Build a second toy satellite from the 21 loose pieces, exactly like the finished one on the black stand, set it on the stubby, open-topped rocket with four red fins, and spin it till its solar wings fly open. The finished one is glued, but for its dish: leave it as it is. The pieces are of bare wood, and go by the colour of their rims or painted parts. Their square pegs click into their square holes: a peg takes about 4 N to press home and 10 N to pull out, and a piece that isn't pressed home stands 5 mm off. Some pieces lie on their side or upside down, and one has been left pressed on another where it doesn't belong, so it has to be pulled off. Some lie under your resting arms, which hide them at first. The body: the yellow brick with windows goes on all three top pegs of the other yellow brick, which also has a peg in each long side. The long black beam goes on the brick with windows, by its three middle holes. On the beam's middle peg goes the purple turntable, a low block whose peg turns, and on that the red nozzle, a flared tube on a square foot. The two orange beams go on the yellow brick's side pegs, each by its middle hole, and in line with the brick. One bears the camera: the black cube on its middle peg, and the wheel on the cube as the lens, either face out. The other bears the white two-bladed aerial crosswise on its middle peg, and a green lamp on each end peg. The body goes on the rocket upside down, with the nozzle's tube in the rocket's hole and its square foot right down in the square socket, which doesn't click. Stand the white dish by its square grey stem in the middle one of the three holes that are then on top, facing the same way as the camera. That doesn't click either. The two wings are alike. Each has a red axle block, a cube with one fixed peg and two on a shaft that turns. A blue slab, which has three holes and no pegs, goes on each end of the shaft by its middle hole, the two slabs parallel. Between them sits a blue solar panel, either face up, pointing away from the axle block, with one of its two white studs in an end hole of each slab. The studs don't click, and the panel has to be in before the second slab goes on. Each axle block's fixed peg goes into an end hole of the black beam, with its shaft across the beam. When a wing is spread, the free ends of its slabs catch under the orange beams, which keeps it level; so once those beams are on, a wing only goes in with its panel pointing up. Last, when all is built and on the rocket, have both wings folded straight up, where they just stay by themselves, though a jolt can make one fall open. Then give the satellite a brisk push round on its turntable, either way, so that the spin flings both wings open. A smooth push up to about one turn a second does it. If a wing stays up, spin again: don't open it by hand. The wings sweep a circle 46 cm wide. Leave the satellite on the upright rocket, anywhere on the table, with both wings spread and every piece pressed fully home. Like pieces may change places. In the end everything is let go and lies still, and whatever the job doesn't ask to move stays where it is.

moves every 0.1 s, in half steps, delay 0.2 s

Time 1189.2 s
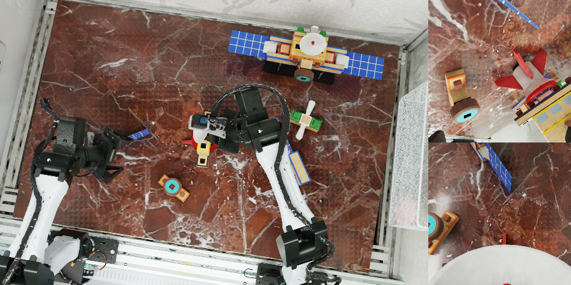C580 R494792310431571508512501599027 L445806296560579513539457582084

R535470493 L561520450497546561494
R537464488 L555522451502548566494
R536460484 L547524452511548569494
R534462483 L544524455517548568500
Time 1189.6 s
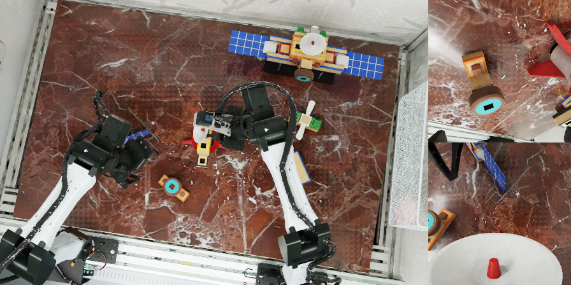C580 R499788311431572510513499599027 L460809288540592494569474568079

R521474481494498501500 L531522465521540559500
R511486482494498501500 L520520475522534551500
R503494483494498503500 L506520487520520537500
R502494486494498503500 L499518494516512528500
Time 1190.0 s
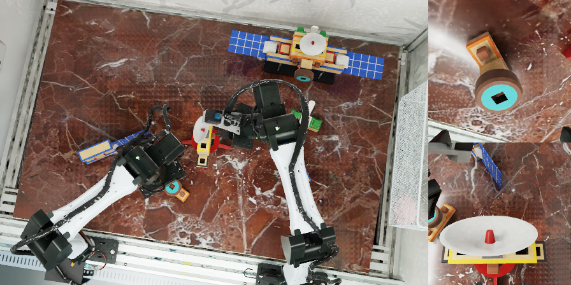C580 R503784311432572511514499599027 L470814279512599493589493544077

R500494488 L496516501513506516500
R500494488 L494514503510502513500
R500494490 L495510505509500509500
R501494494 L495510505507500507500
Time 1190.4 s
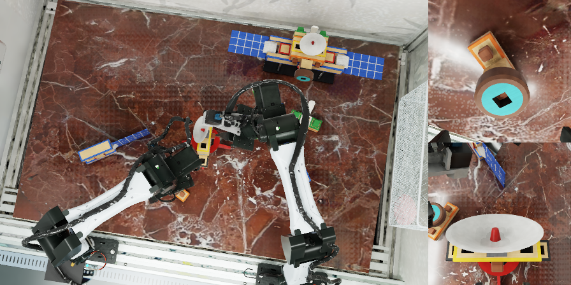C580 R503784310431572509513500599027 L471816277503600497592498539077

R502494498 L495508505507500507500
L495506505505502507500
L492504503505502507500
L492504503505502507500
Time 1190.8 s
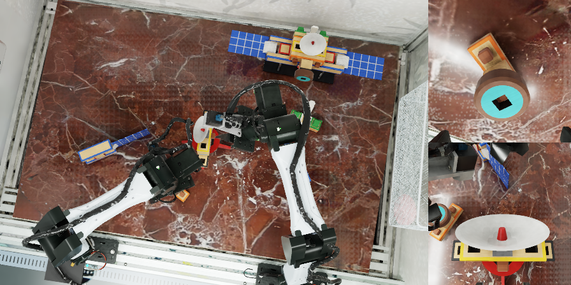C580 R503783309431572508513501599027 L471817277503600497592498540077

L494504503505502505500
L494502501
L496502501
hold
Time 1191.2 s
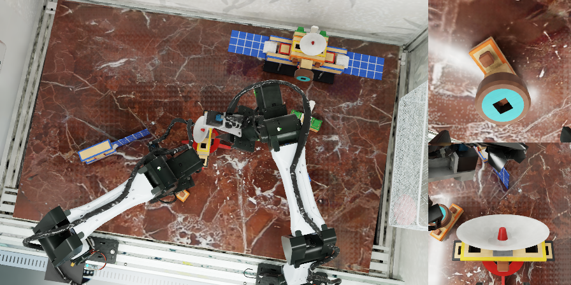C580 R503783309430571508513501599027 L471817278501600500592500539077

hold
hold
hold
L500516498
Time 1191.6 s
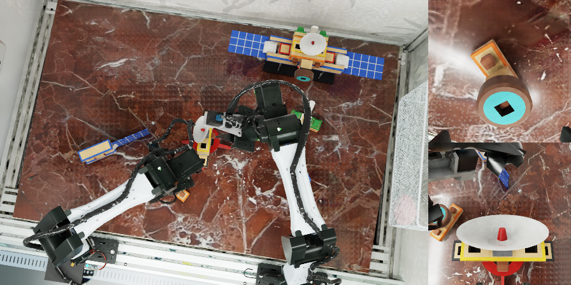C580 R503783309430571508513501599027 L471817278500600500592500539077

L502532498
L504548499
L511556504
L515550508
L518544509503498493500
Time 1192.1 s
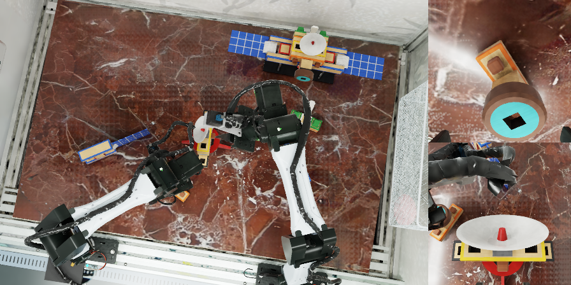C580 R503783309430571508513501599027 L469824277497600498592504539077

L518532509503498491500
L515524508503498491500
L513512508503498493500
L513504506503498493500
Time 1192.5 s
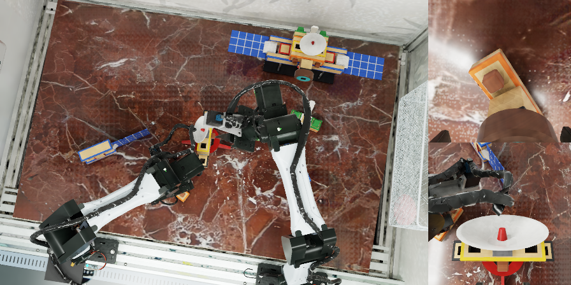C580 R503783309430571508513501599027 L469831277497600498592503539077

L511500506501500496491
L509500505501500496491
L507500503501500496495
L507498503
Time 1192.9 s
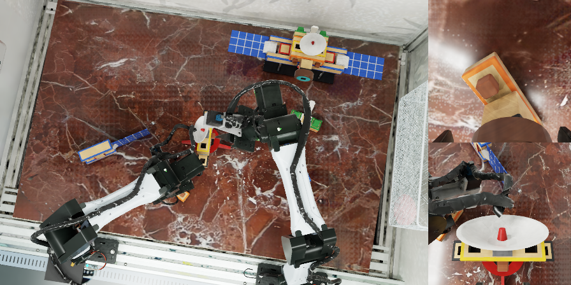C580 R503783309430571508513501599027 L470831277498600499592502539069

L506498501
L504498501
L502498500500500498492
L502498500500500498492
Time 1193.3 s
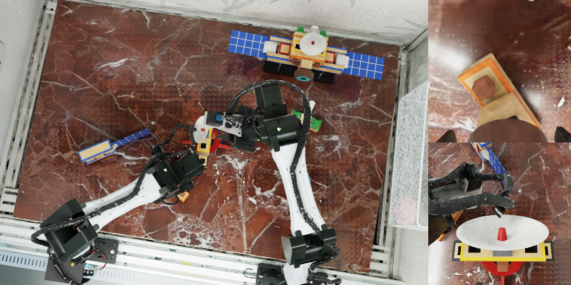C580 R503783309430571508513501599027 L471831278499600500592501539069

hold
hold
hold
hold
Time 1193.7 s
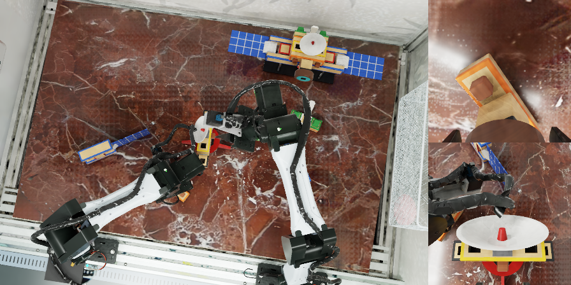C580 R503783309430571508513501599027 L471831278500600500592500539061

L500498500498500500460
L500498500500500500460
L500498500500500500460
L500498500500500500460
L500498500500500500460
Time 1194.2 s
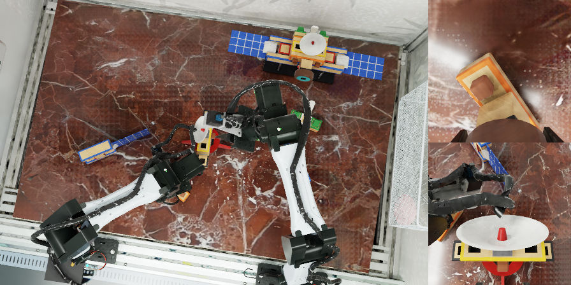C580 R503783309430571508513501599027 L471831278500600499592500539051

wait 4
R530522508501506492500 L500478500
R559542515502510486500 L500458500
R600564521500516476507 L500440502
R625574521499520470507 L502428502
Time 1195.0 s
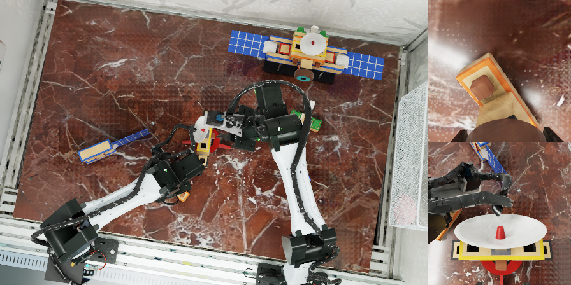C580 R506784311432572510515500599027 L471831277499600499592502539051

R637582523499518468509 L498444500
R641594523495516466505 L495466497
R643590522493514465507 L493484497
R643592520491512465505 L496490499
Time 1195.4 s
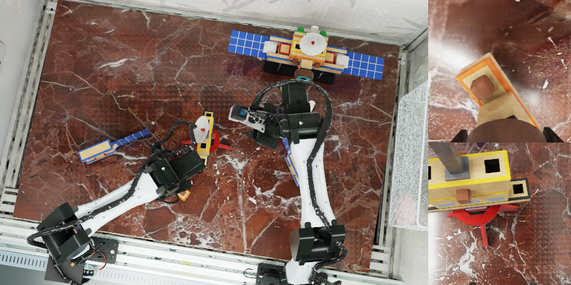C580 R527795316444581517527499596038 L471823278500600499592500539051

R644592516486510464507 L500490502
R644588514487508466505 L502490502
R642580516487504466507 L504490501
R642574512485502468505 L505492503
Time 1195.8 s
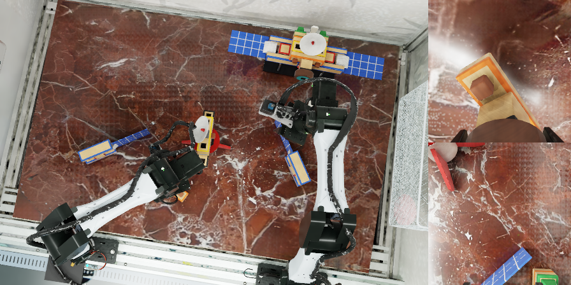C580 R550809321458589517536499593046 L470823277499600499592502539051

R631564508486502472506 L502494502
R621560499482502476500 L500496502
R593548488483500484500
R568540481486500490500
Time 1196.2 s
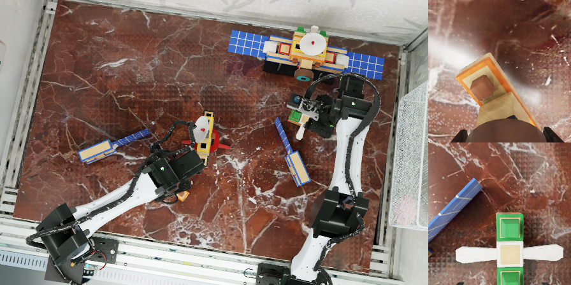C580 R573820326472595516540496591054 L471822278500600499592500539051

R531530475487496494500
R503520477489494496500
R487518482490492498500
R481522483490492500500
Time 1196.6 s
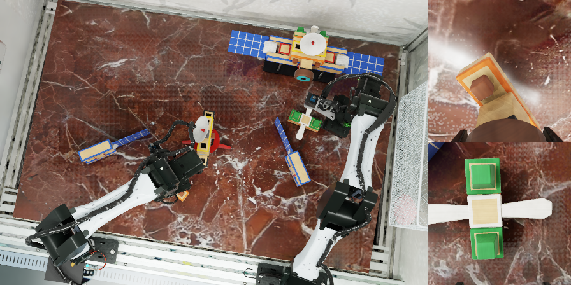C580 R582823326476596515541496591054 L471821278500600499592500539051

R481520483490492500500
R483520482490494500500
R487520482490496500500
R489522481490496500500
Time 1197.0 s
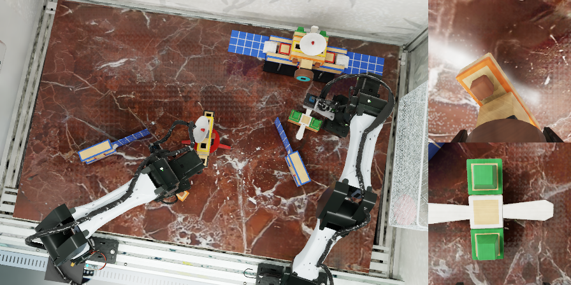C580 R581823327476596515540496592054 L471821278500600499592500539051

R489520479490496502500
R489520479490496502500
R492514485492498501500
R495508491494498499500
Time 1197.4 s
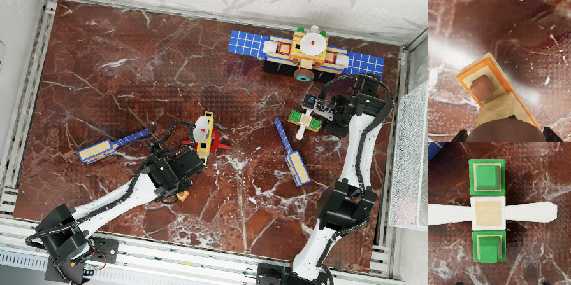C580 R580825326476596513539497592054 L471821278500600499592500539051

R497504492
R497504492
R499502494
R499502496
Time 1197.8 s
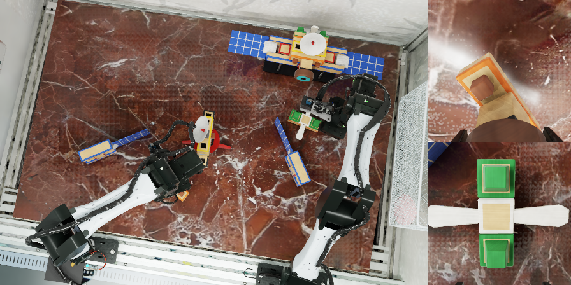C580 R580826325477597511538499593054 L471821278500600499592500539051

hold
hold
hold
hold
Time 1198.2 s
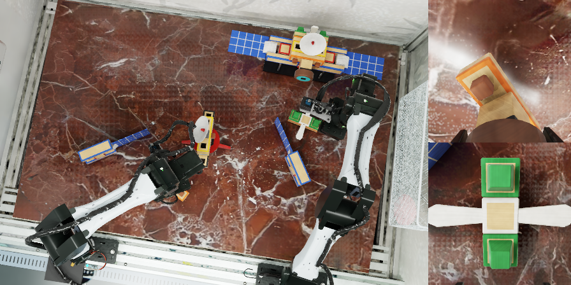C580 R580826324476597510538500593054 L471821278500600499592500539051

R496514501
R490528502
R486546504
R484552513
R489548522508502499500
R492546524508502499500
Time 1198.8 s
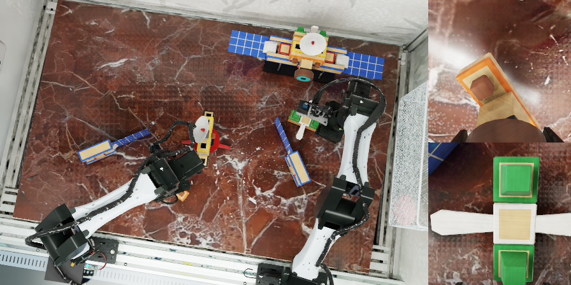C580 R577832322475597506537503593054 L471821278500600499592500539051

R498534525508504499500
R499524522508504499500
R501512518508504499500
R500504516506504499500
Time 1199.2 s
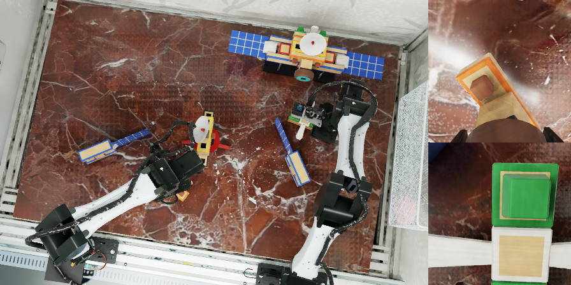C580 R576839323476597507536503593054 L471821278500600499592500539051

R500502512506502499494
R500500512506502499494
R500500512
R500498510
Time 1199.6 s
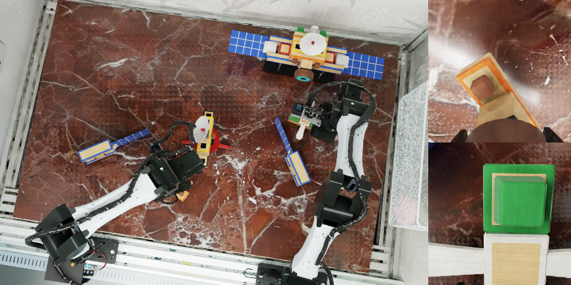C580 R576840324476597508537502593049 L471821278500600499592500539051

R499498508
R499498506
R500496502502502500492
R500496502500502500492
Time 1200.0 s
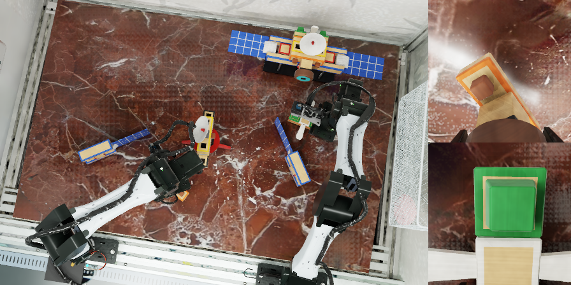C580 R576840325476597509537500593049 L471821278500600499592500539051

R500496500
R500494500
R500494500
R500494500
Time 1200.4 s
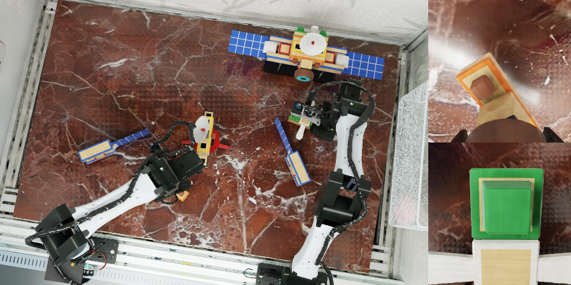C580 R576840325476597510538500592041 L471821278500600499592500539051

R500494500500500500460
R500494500500500500460
R500496500500500500470
R500496502502500500470
